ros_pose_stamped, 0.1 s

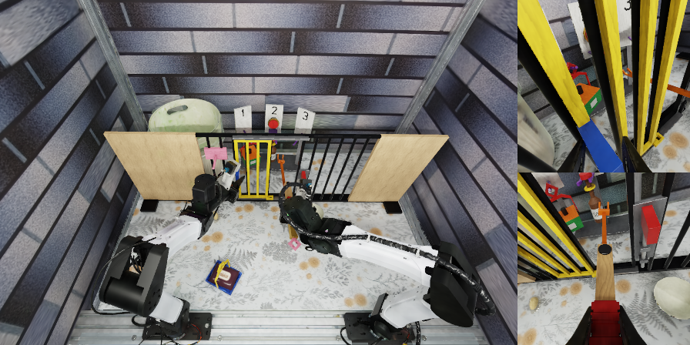R 326 -43 189, 85 15 -50, 2 -97 -26, 23. L 424 134 204, 84 -51 -20, -54 -82 -18, 34. Camera -128 70 886, 64 -1 -77, 0 -100 1
right_pose: {position: {x: 0.3255, y: -0.0427, z: 0.1894}, orientation: {x: -0.864, y: 0.056, z: -0.487, w: 0.117}}
right_gripper: {position: 0.0230}
left_pose: {position: {x: 0.4243, y: 0.1345, z: 0.2039}, orientation: {x: 0.725, y: -0.278, z: 0.620, w: 0.114}}
left_gripper: {position: 0.0340}

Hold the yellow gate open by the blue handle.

right_pose: {position: {x: 0.3192, y: -0.0333, z: 0.2105}, orientation: {x: -0.831, y: 0.141, z: -0.484, w: 0.235}}
right_gripper: {position: 0.0000}
left_pose: {position: {x: 0.4221, y: 0.1489, z: 0.2060}, orientation: {x: 0.727, y: -0.266, z: 0.627, w: 0.090}}
left_gripper: {position: 0.0325}
